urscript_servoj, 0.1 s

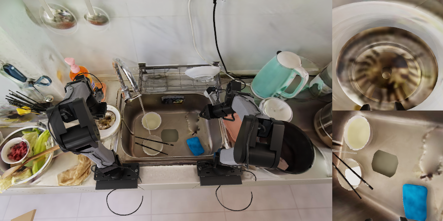R joints -12 79 42 -45 -33 -22, 247 -183 76, 23 51 -83, 28 -85 -45, 26. L joints 20 93 61 -58 1 20, 255 325 67, -1 -1 -100, 0 -100 1, 24. Camera -140 8 848, 47 -1 -88, -3 -100 -1
servoj([-0.2126, 1.3721, 0.7356, -0.7812, -0.5715, -0.3907]) # right
rq_move(184) # right
servoj([0.3430, 1.6285, 1.0651, -1.0075, 0.0191, 0.3444]) # left
rq_move(187) # left

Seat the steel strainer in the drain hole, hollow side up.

rq_move(183) # right
servoj([0.3436, 1.6623, 1.0040, -0.9100, 0.0193, 0.3442]) # left
rq_move(189) # left
